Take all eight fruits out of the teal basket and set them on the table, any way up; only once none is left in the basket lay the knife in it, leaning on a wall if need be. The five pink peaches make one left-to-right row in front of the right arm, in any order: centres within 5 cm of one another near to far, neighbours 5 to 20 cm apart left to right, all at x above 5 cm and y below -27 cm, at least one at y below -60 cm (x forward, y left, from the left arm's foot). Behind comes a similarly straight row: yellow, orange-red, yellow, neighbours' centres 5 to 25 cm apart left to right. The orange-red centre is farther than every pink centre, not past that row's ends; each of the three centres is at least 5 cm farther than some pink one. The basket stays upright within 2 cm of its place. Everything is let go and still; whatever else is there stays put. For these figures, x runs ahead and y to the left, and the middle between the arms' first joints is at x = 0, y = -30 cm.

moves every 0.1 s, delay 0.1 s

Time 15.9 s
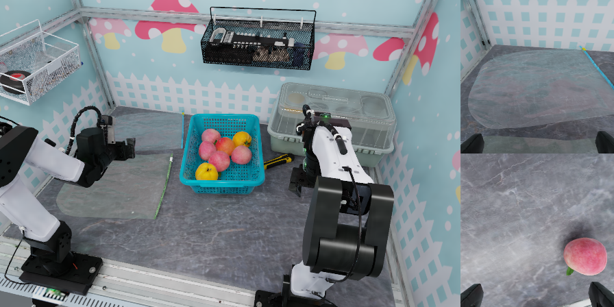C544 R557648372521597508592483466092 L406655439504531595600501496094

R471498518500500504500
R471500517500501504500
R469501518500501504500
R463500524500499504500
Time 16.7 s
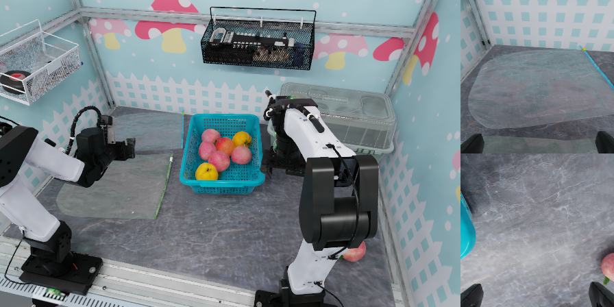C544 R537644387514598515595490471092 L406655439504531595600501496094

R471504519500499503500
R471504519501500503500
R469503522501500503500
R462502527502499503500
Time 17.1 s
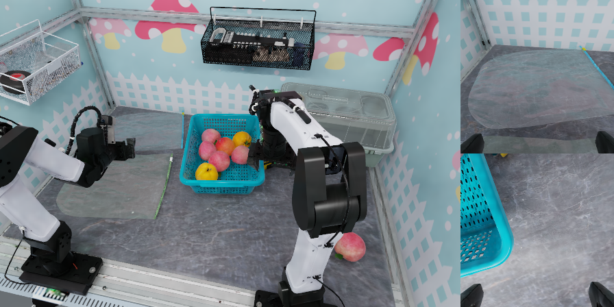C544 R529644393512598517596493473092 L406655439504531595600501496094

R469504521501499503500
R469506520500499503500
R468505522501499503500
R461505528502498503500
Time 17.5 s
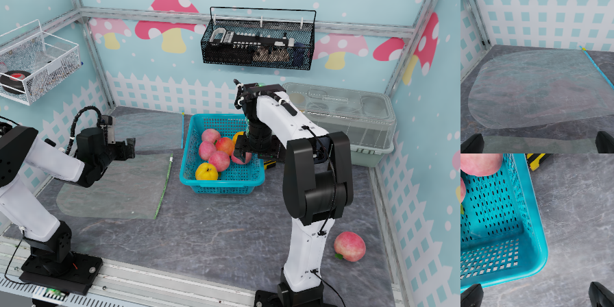C544 R520643400508598520597497476092 L406655439504531595600501496094

R468507519
R469509520500499502500
R469509522500499503500
R463510528501499503500
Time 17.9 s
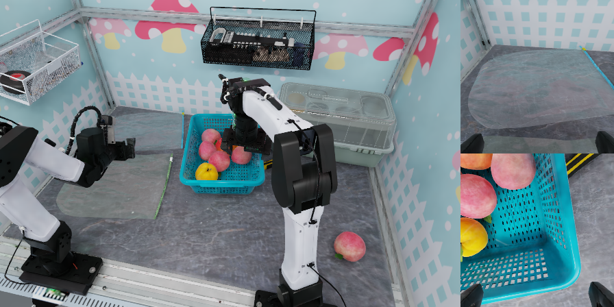C544 R510643408505597524598500479092 L406655439504531595600501496094

R470512519
R470517518499499502500
R470520520500498502500
R467521525501498502500
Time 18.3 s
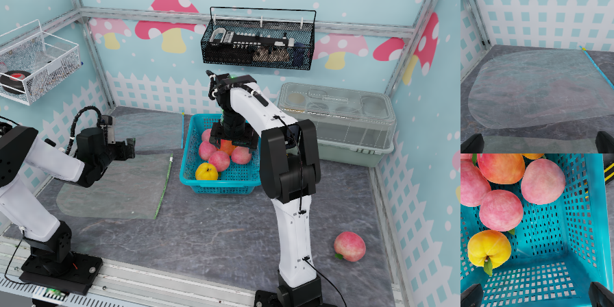C544 R502644415502597526598503481092 L406655439504531595600501496094

R471521521
R476523517500499502500
R483523514500499502500
R485523513501499502500
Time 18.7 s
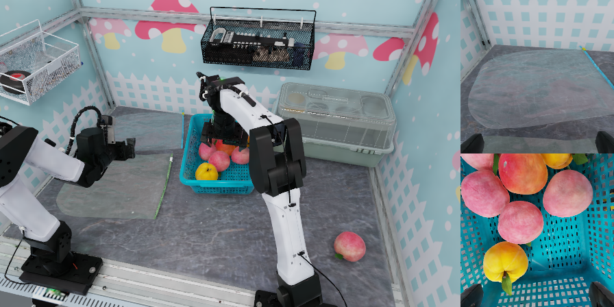C544 R496649420501596526599504484092 L406655439504531595600501496094

R486523513
R487522511
R487522509500499501500
R488521507
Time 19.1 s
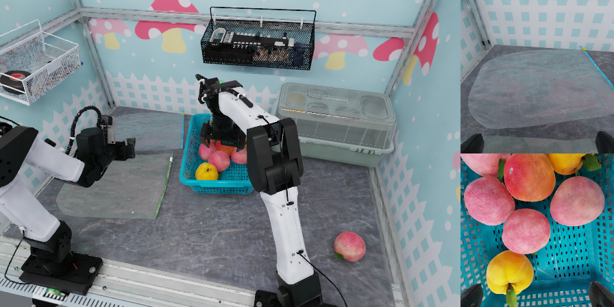C544 R494652423499596528599505484092 L406655439504531595600501496094

R488520507500498501500
R488521506
R488522505
R490521503
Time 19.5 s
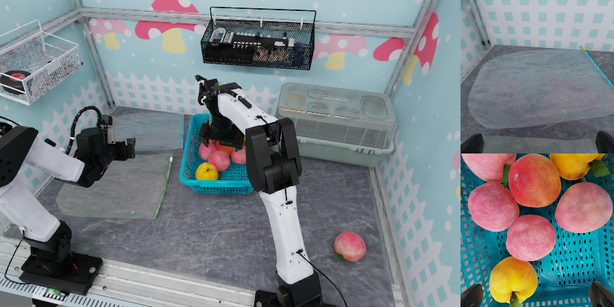C544 R493654425498595530598507484092 L406655439504531595600501496094

R491519501
R491517500
R492516500
R492515500
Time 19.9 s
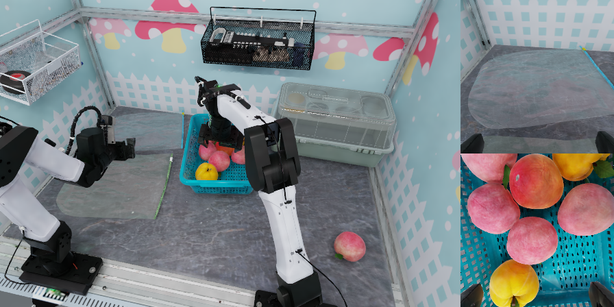C544 R492655426498595530599507484092 L406655439504531595600501496094

R493514499
R496510499
R499504499
hold
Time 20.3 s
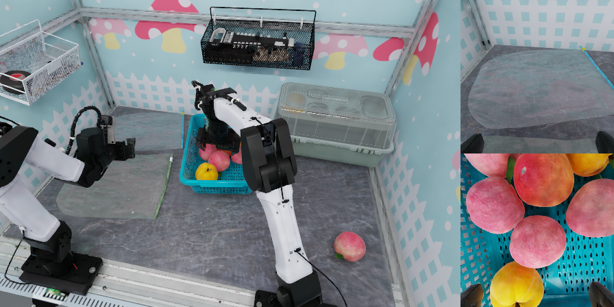C544 R490658426498596528599506486092 L406655439504531595600501496094

R502501499
hold
hold
hold
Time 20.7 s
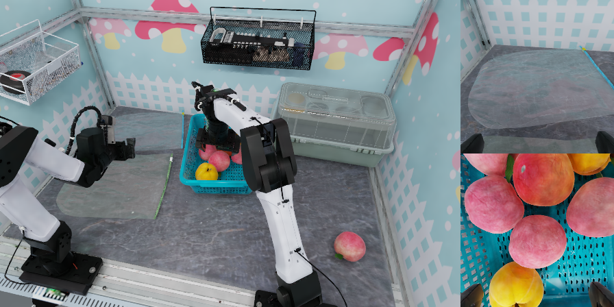C544 R490659426498596528599506486092 L406655439504531595600501496094

hold
R500513504
R499527508501500499500
R499530509
R499532512
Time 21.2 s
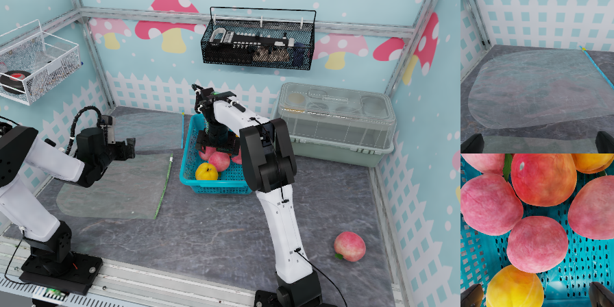C544 R490664426498596527599506486092 L406655439504531595600501496094

R500528513
R500523513
R500520511
R500515510
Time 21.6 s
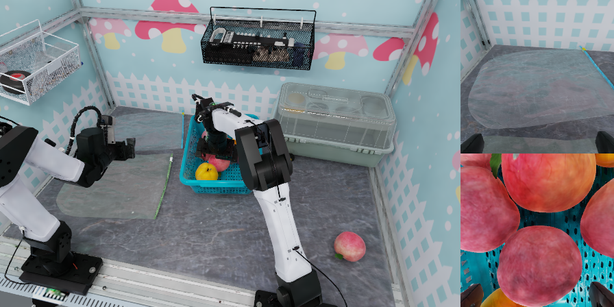C544 R489672428498596527599506486092 L406655439504531595600501496094

R501513509
R502512507
R503511507
R503512506
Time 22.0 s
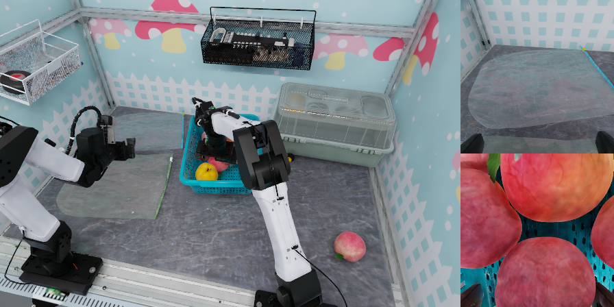C544 R488675430498596528599506486092 L406655439504531595600501496094

R504513506
R504513505
R505510504
R505507503
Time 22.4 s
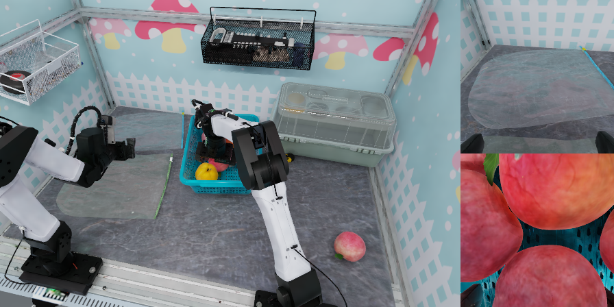C544 R488678431498596529599506486092 L406655439504531595600501496094

R505505503500500498495
R505505503500500498495
R505505503500500498494
R505503503500500499494
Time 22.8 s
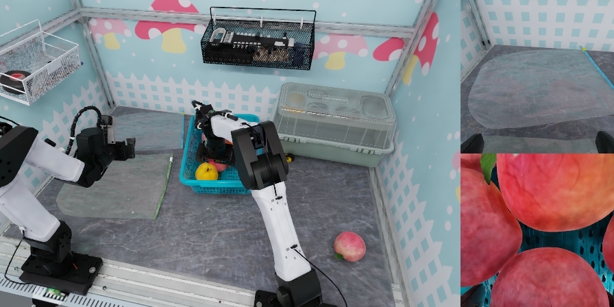C544 R488679431498596528599506487087 L406655439504531595600501496094

R505500503500500499494
R503498503501500499494
R501498502501500499494
R499498501500500500494
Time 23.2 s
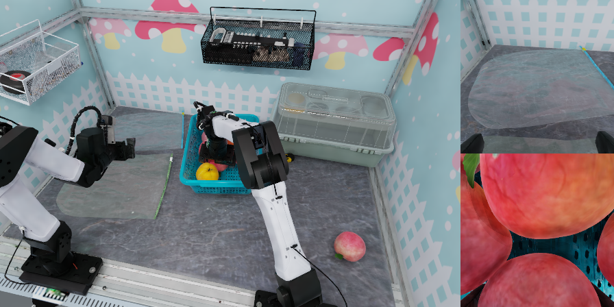C544 R490680431499596528599505486079 L406655439504531595600501496094

R499498501500500500494
R498498500500500500494
R499499499500500500494
R499499499500500500494
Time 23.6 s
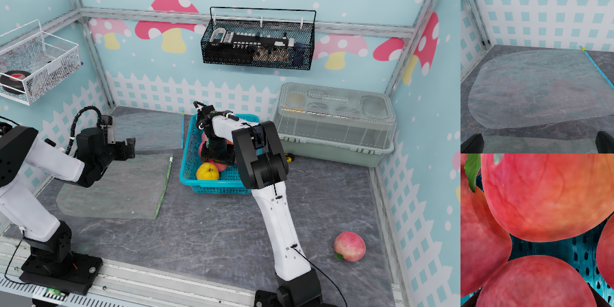C544 R490680432499596528599505486071 L406655439504531595600501496094

R499499499500500500494
R499499499500500500494
R499499499500500500495
R500488499500500500507
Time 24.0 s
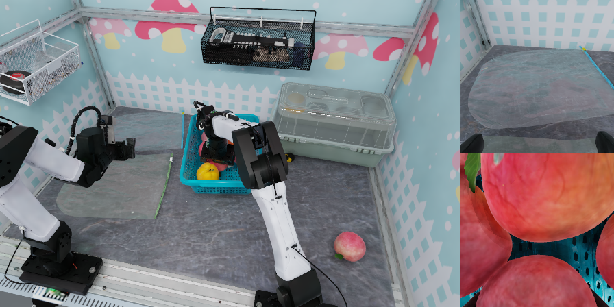C544 R490680432499596528599505486070 L406655439504531595600501496094

R500478499
R500460499
R501445499
R508435489500503500500
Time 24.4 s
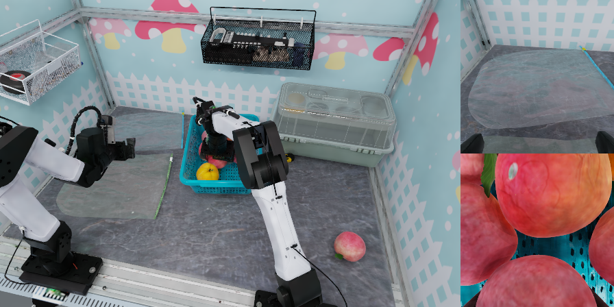C544 R489672433499596529599505486070 L406655439504531595600501496094

R516430479499505500500
R527433464498507500500
R534431458500508501500
R538442458501508501500
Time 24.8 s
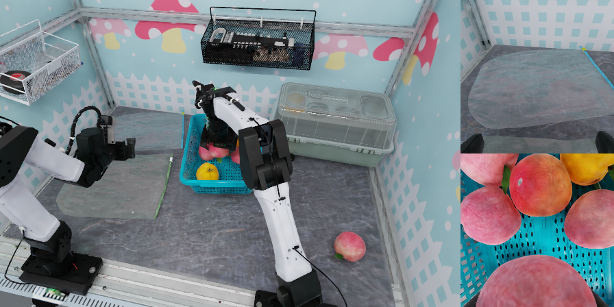C544 R493654426500596528599504484070 L406655439504531595600501496094

R538458459501508500500
R535473462500508500500
R524486473499506500500
R523489474500506501500
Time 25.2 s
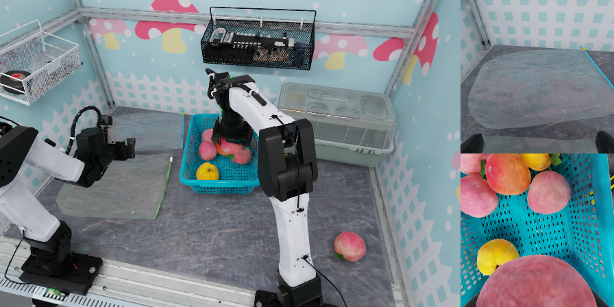C544 R504644415502596527597504478070 L406655439504531595600501496094

R526489472501506501500
R532488465502507501500
R523485476504506502500
R522486478505506502500
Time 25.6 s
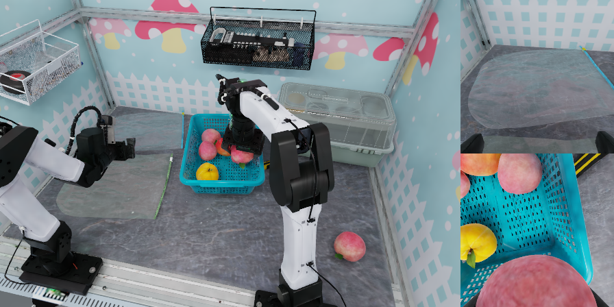C544 R512643405505597525596502473070 L406655439504531595600501496094

R523493477505506502500
R530499469503506502500
R523496477504505502500
R521494479505505502500
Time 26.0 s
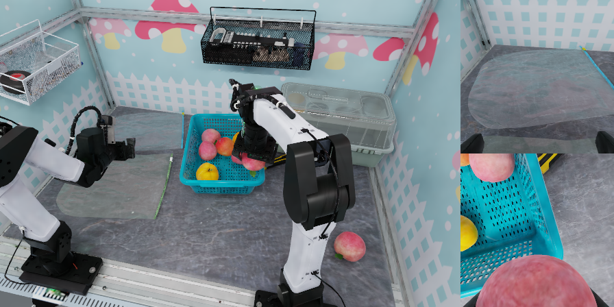C544 R521643396506597524595502468070 L406655439504531595600501496094

R521498477505504502500
R527503469503505502500
R521500477503504502500
R519499479504503502500
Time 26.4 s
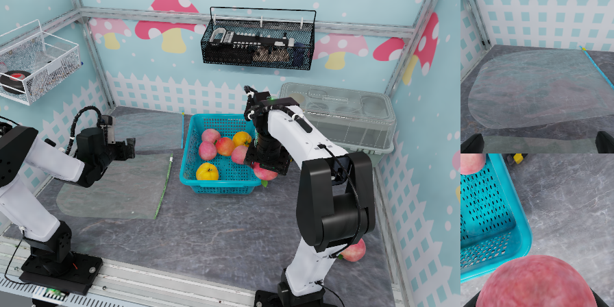C544 R529643387507596526593503463070 L406655439504531595600501496094

R520502477503502502500
R526506468502503502500
R519502476503502502500
R517503477503502502500
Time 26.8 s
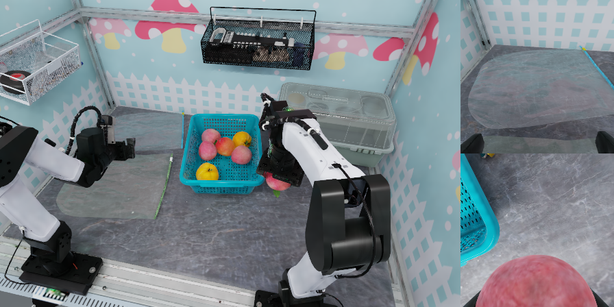C544 R536644380509596526591503458070 L406655439504531595600501496094

R517508476503502502500
R523514469501503502500
R516509477502501502500
R515510480503500502500
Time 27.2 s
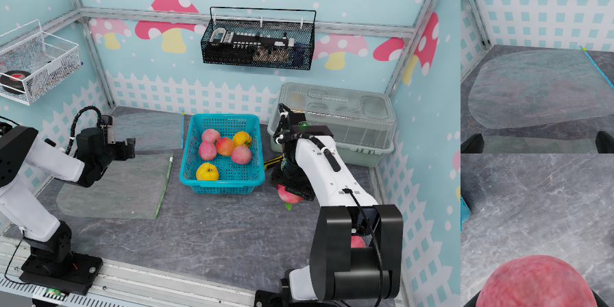C544 R544647371510596525589503454070 L406655439504531595600501496094

R515516479503500502500
R520523472502502502500
R513516481503501502500
R510518487504500502500
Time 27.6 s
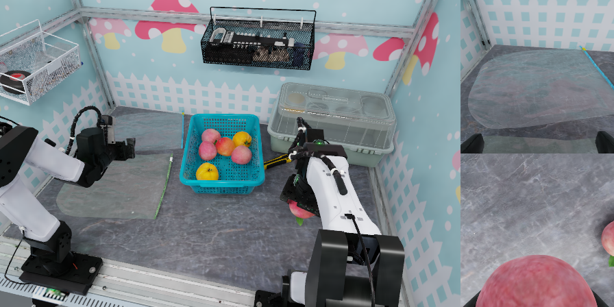C544 R550653362511596524586502450070 L406655439504531595600501496094

R510525489504499502500
R514534484503501502500
R509524489504500501500
R505524497506499501500
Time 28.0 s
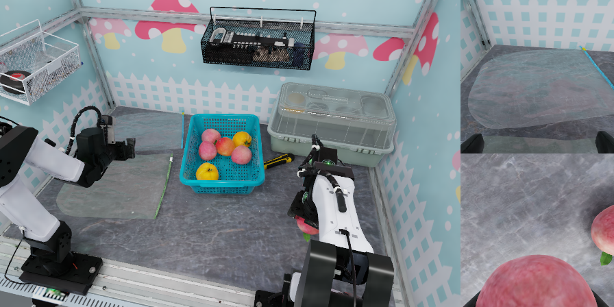C544 R555663356512597522585502447070 L406655439504531595600501496094

R503525502506499501500
R503530500505501501500
R503527501505501501500
R502519505506500501500
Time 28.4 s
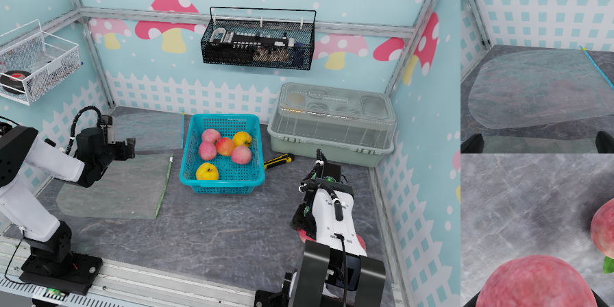C544 R556671354512597522584502446070 L406655439504531595600501496094

R501515506506500501500
R500513507505499501500
R499513505504499501500
R498513504504499501500
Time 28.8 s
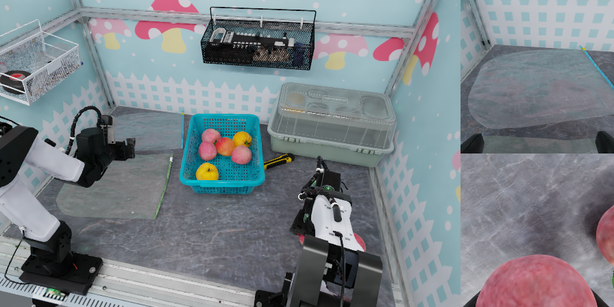C544 R557675354512596523584503446070 L406655439504531595600501496094

R498512504504500501500
R498512503504500501500
R498511503504500501500
R498509503503500501500
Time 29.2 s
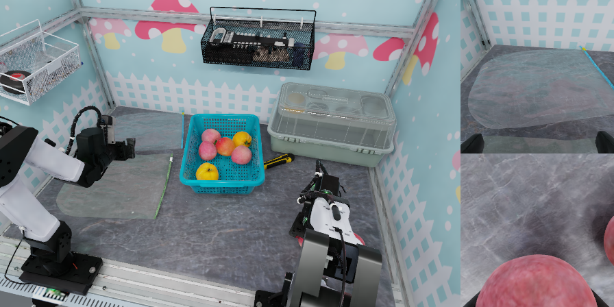C544 R557678355512596524584503446070 L406655439504531595600501496094

R498506503503500502519
R498504503503500502519
R497503502503500502512
R497503501503500502500
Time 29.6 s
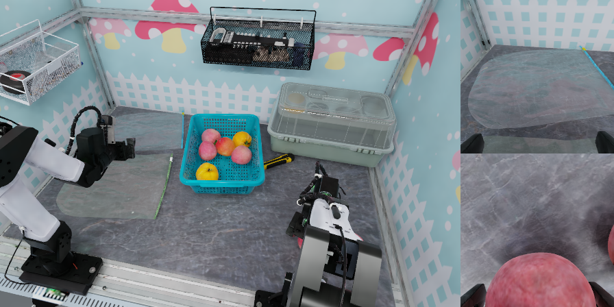C544 R557679355513596525584503446087 L406655439504531595600501496094

R497503500503500502500
R497502500
R498500501
R499499502
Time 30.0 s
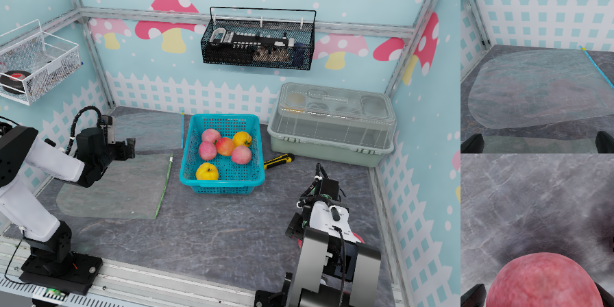C544 R557680355511596526584505446087 L406655439504531595600501496094

hold
hold
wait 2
R498479495
R496458491
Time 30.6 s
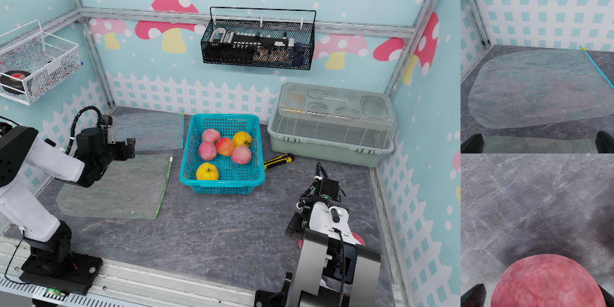C544 R556679355511596527584506446087 L406655439504531595600501496094

R487440499499493501500
R479434507498486502500
R466448515494479504500
R457461519491476505500
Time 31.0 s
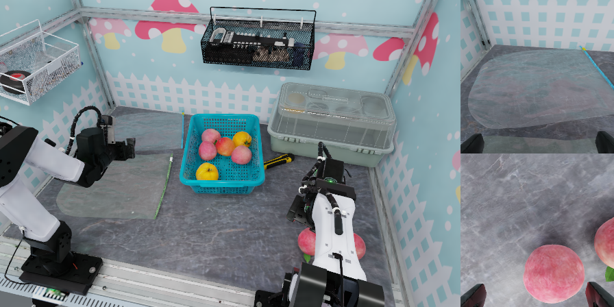C544 R553658360509593535589508455087 L406655439504531595600501496094

R458474520491477505500
R462479522493479504500
R469483520496483504500
R469483523498482503500
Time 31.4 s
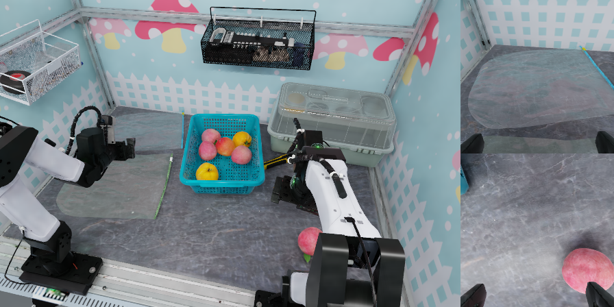C544 R540651370496596528597510478087 L406655439504531595600501496094

R468485526498482503500
R469487525498482503500
R468488527499481503500
R467489528499480503500
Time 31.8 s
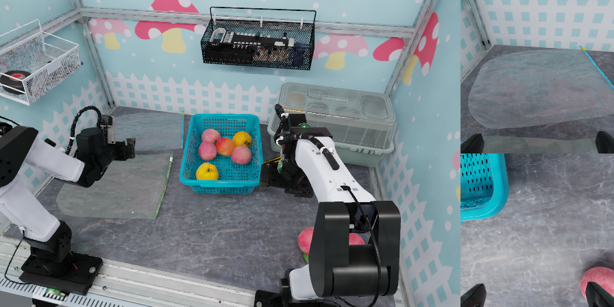C544 R532648377490596526599513493087 L406655439504531595600501496094

R468490526499481503500
R467492528499481503500
R467493527499480504500
R468493526499481503500
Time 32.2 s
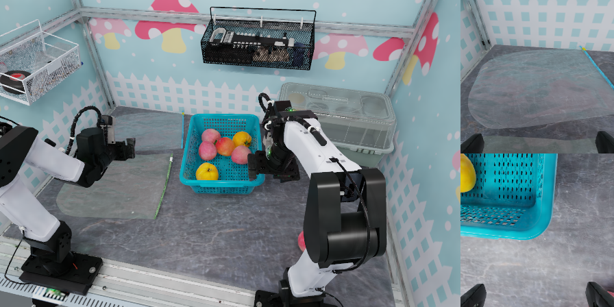C544 R523646387482596523598515511087 L406655439504531595600501496094

R466495526498480504500
R464496526498479503500
R466497524498480503500
R465500523498479503500
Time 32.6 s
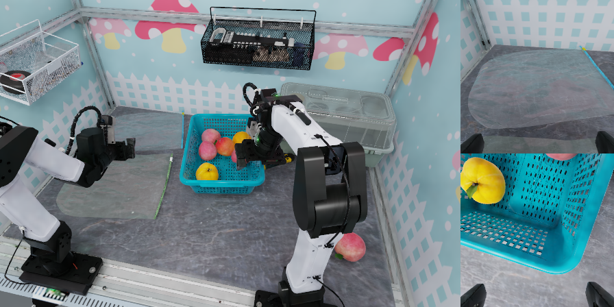C544 R514645398476595520594518528087 L406655439504531595600501496094

R464502523498479504500
R464502522498480504500
R462508521497480504500
R461511519497480503500
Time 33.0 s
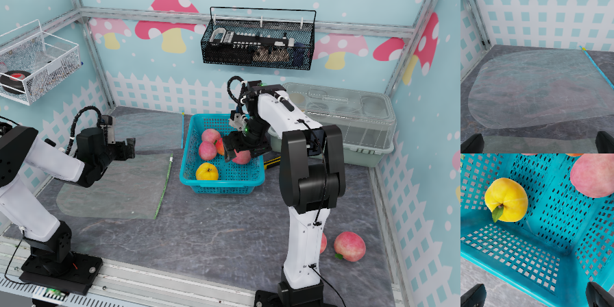C544 R504646407470594515587521545087 L406655439504531595600501496094

R462513517497480503500
R471511509497484502500
R477513503496487502500
R481514499496489502500
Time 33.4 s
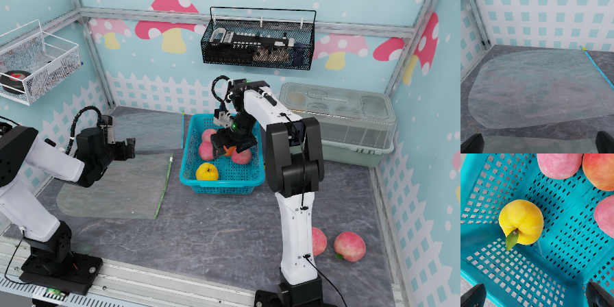C544 R496650413467594510579522557087 L406655439504531595600501496094

R481515500497489502500
R481515499497490502500
R483513500498491502500
R484509501499492502500
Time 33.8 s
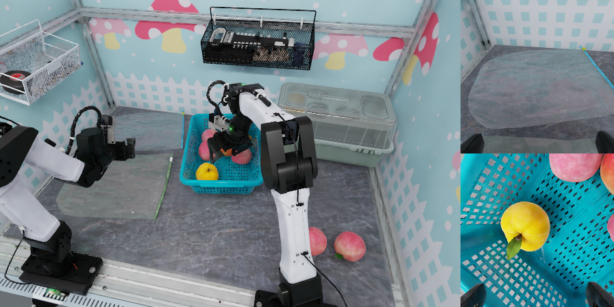C544 R493655414465594505575524562087 L406655439504531595600501496094

R485508502499493502500
R484508503499493503500
R484509502499494503500
R485509501499494502500
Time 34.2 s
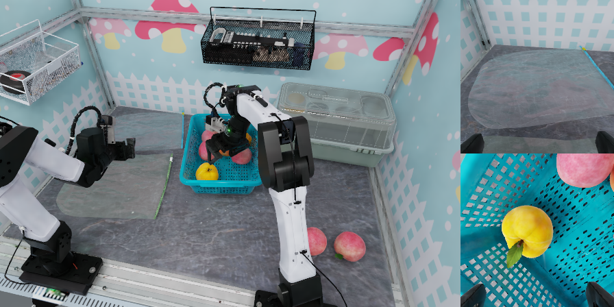C544 R492656415464593504572525565087 L406655439504531595600501496094

R486507500499495502500
R488505500499496502500
R489503499499496502500
R490502499499497502500
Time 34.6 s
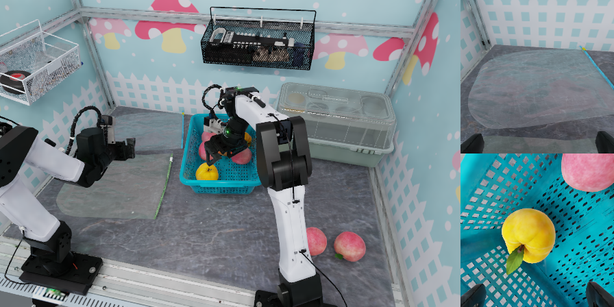C544 R491658415464593503570525567087 L406655439504531595600501496094

R490502499499497501500
R490502499499497501500
R492503499498498501500
R496503497
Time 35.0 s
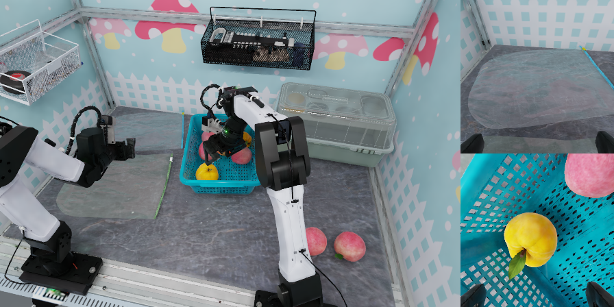C544 R488658415463593503568525568087 L406655439504531595600501496094

R499502497
R501500497
R501499498
hold
